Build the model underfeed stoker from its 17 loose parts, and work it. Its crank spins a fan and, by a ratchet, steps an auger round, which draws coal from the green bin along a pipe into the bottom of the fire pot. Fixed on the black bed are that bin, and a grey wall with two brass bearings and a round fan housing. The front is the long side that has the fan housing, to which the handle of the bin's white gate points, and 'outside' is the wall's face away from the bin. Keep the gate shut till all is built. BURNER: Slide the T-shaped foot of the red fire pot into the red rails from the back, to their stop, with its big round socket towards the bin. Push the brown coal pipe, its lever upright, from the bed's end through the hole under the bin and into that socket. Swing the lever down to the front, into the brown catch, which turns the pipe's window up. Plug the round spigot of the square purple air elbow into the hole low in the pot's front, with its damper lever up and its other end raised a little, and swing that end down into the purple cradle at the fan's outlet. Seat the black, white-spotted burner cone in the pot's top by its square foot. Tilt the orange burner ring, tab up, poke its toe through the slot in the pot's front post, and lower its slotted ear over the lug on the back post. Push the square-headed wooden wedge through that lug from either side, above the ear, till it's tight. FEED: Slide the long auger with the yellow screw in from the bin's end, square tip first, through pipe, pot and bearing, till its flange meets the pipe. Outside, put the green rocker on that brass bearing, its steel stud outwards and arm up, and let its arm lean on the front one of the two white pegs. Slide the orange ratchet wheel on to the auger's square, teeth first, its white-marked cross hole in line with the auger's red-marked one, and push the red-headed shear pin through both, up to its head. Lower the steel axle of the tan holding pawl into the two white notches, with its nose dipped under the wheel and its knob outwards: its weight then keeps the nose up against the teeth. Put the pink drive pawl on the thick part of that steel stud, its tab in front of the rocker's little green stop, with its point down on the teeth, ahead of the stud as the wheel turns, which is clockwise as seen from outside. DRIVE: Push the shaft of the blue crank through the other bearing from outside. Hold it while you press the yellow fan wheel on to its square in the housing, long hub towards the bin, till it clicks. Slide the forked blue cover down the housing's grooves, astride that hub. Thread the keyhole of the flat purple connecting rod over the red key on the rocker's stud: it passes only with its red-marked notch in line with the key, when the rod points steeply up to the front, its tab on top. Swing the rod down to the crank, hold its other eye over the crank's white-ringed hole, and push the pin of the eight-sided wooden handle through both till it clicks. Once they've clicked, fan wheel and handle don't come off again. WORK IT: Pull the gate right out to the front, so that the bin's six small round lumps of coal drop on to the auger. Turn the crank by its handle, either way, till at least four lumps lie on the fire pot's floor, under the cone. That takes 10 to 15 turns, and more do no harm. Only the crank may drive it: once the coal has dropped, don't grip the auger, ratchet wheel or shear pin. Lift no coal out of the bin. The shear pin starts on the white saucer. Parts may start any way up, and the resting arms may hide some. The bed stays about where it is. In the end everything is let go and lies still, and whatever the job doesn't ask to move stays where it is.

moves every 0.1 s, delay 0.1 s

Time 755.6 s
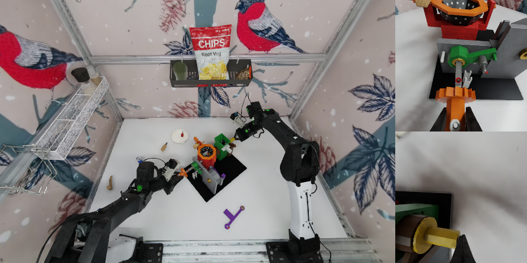C550 R550681392458588521575520564000 L480682336571550549561492421020

L499502499500500501490
L500502499
L501502498
L501502498
L500502499
L500502499
L500502498
L501502498
L501502498
L501502498
L500502498
L500502499
L500502499
L500502499
L500502499
L500502499
L500502498
L500502499
L500502499
L500502499
L500502499
L499502499
L499502499
L499502499
L500502499
L500502499
L500502499
L499502499
L499502499
L500502499
L501502499
L502502499500501501490
L503502499
L502502500
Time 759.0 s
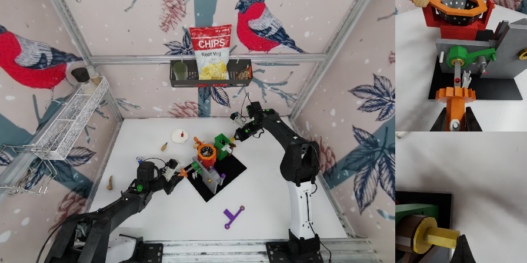C550 R550681392458588521575520564000 L481682336571550549560492421020

L501502500
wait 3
L501501501
L502501502
L503500503
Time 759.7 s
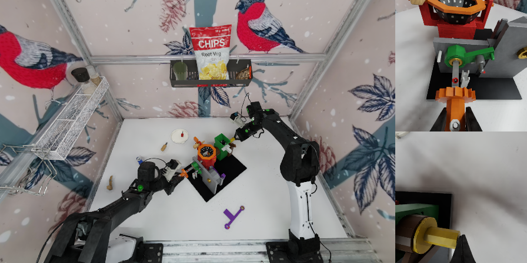C550 R550681392458588521575520564000 L481682335572550548560492420020

L503499505
L503498506
L504496508
L505495508
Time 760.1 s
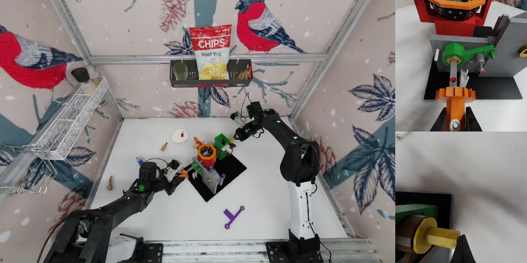C550 R550681393458588522575520564000 L482684335571552547559492420020

L506494509
R499500497 L505493509
R499500497 L505493509
R498500496 L504492508
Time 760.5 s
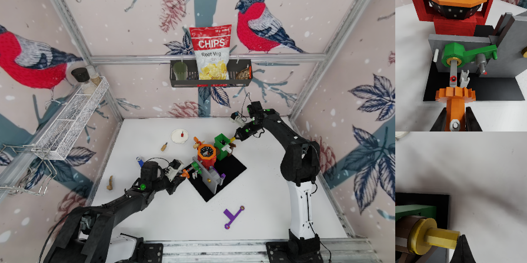C550 R550681393459588523575519563000 L483684336571553547559492420020

R497500496 L504492507502499498490
R497500496 L503492507502499498490
R497500496 L503492507502499498490
R497500495 L503492507503499498490
R497500495 L503492507503499498490
R497500495 L503492507503499498490
R497500495 L503491507502499498490
R496500495 L503491506502499498490
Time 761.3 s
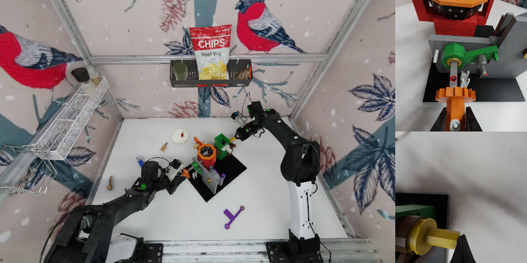C550 R551681394459588523575518563000 L483684336571553547559491420020

R496500495 L503492506503499498490
R496500496 L503492506503500499490
R496500496 L503492506503500499490
R496500497 L503492506503500499490
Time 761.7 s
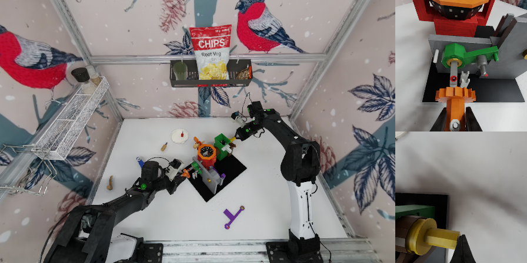C550 R551681394459588523575518563000 L483684336571553547560491420020

R496500497 L504492507502500498490
R496500496 L505492508500500496490
R496500496 L506491509497500494490
R495500496 L508491509494500492490
R494500495 L509490510493500490490
R492500493498498502500 L509490510492500489490
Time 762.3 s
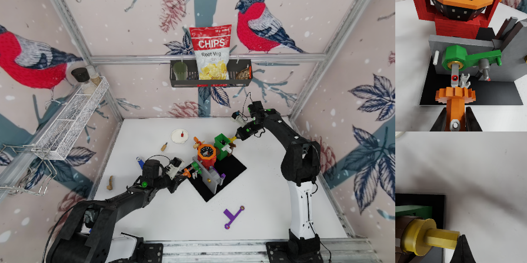C550 R552681395460588525576517562000 L485685337572553544560485421020

R490500492497498503500 L509489510492500489490
R488500490497497503500 L509489509492500489490
R486500488496497504500 L509488509491500488490
R484500487496496504500 L509488509491500488490
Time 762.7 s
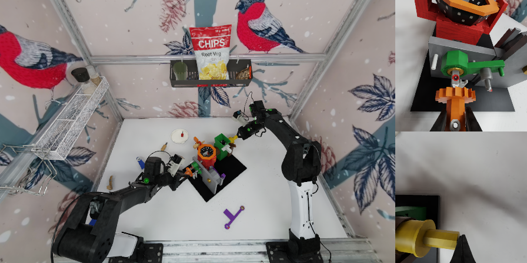C550 R554681396462588527578514561000 L487685338576551539558472424020

R483500486495496504500 L509488510491500488490
R482500485495496505500 L509488511492500489490
R480500483494495505500 L509488512492499489490
R479499483494495505500 L509488514493499489490
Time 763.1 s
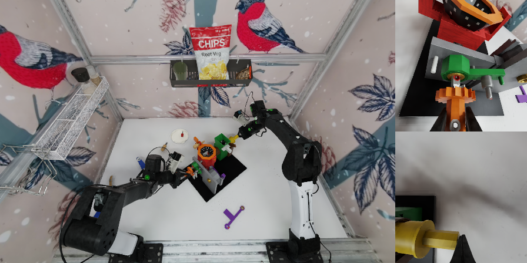C550 R556681397464589529579512561000 L489684339581548533555457428020

R479499483494495506500 L509488514495499490490
R479499483494495506500 L510487515497499492490
R478499483494495506500 L510486515501500495490
R478499483494495506500 L510485515504500496490
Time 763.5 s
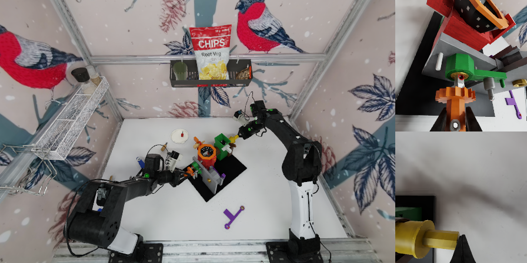C550 R556681397464589529579512560000 L489684339584546529553445435020

R478499482494495506500 L509485515506500497490
R478499482494494506500 L509485515507500498490
R478500482494494506500 L509485515508500498490
R478500482494494506500 L509485515508501498490
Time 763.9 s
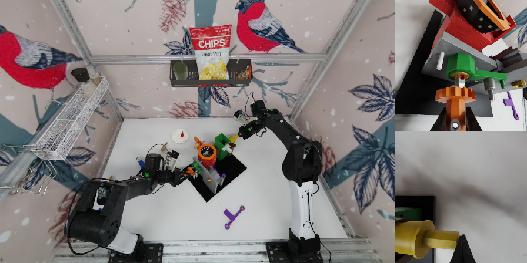C550 R556681398464589529579512560000 L489684339584546529552443437020

R478500482494495506500 L509485515508501498490
R478500482494495506500 L509485515508501498490
R478500482494495506500 L509485515508501498490
R478500482493494506500 L509485515508501498490
R478500482493494506500 L509485515508501498490
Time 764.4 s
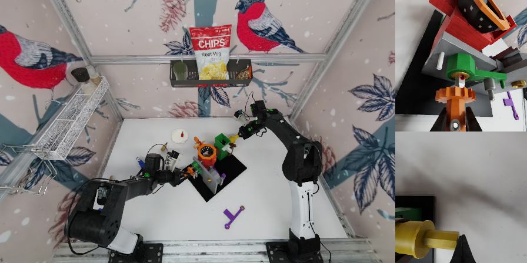C550 R556681398464588530579512560000 L489684339584546529552443437020

R478500482493494506500 L509485515508501498490
R478500482493495506500 L509485515508501498490
R477500482493495506500 L500500500500500500490
R478500482493495506500
R478499482493494506500
R478500482493494506500
R478500482493494506500
R478500482493495506500
R478500482493495506500
R478500482493495506500
R478500482493494506500
R478500482493494506500
R478500482493495505500
R478500482493495505500
R478500482493495506500
R479500482494495505500
R478500482494494505500
R478500482494494505500
R478500482493495505500
R478500482493495506500
R478500482493495506500
R478500482494494505500
R478500482494494505500
R500500500500500500500
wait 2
R498500499
R507499506502501498500
R514499511504503497500
R519498514505504496500
R523498517506505495500
R522498516506505495500
R522498516506505495500 L498500499
R521498515506505495500 L497499498
R521498515506505495500 L496499497503500502490
R521498515506505495500 L495498497505500503490
R521498515506505495500 L494497497509501506490
R521498515506505495500 L494496497512500508490
R519498514505504495500 L494497496514501509490
R516499511504504496500 L495499495514501510490
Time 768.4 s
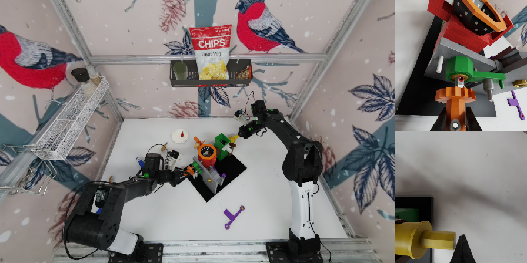C550 R558681399466588532580509559000 L489683339582547533554452431020

R510499508503502497500 L494501495514501510490
R505499506502501498500 L494502495514500511490
R503499504 L493501496514500511490
R503499504 L493500497515500511490
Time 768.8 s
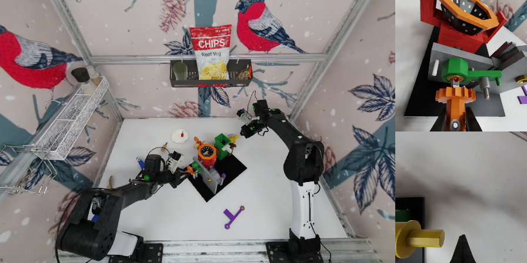C550 R560681400468589534581507558000 L488682339579549538557467425020

R502499504 L493500498515500510490
R502499504 L493501497514500510490
R502499504 L493501497514500510490
R502499504 L493500498514500510490
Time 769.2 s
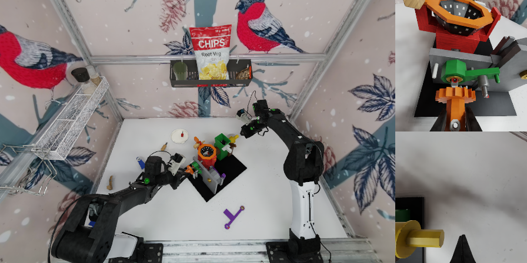C550 R560681400468589534581507558000 L488682340575549544559482421020

R502499504 L495500498511500508490
R502499504 L496501499508499507490
R502499504 L496503498504499505490
R502499504 L495503497502499503490
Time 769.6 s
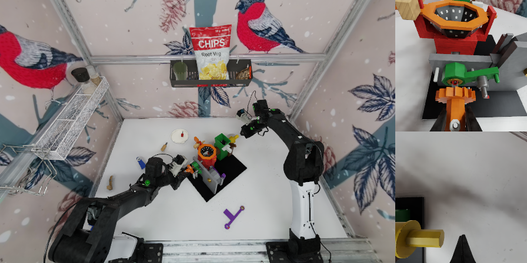C550 R560681400468589534581507558000 L488681340572549548559492420020

R502499504 L494503496
R502499504 L495503496
R502499504 L495503496
R501499504 L494503495
